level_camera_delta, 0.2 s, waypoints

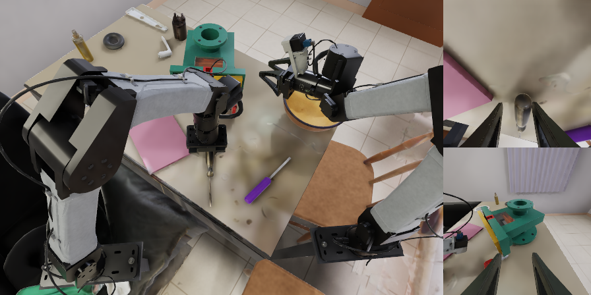R 145 453 482, -79 21 58, 59 0 81, 49. L -17 586 291, 0 100 -7, 100 0 5, 47. Camera 605, 4 89 46, 100 -4 0

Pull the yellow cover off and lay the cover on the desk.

R498500496504502498529 L501487502501500499501
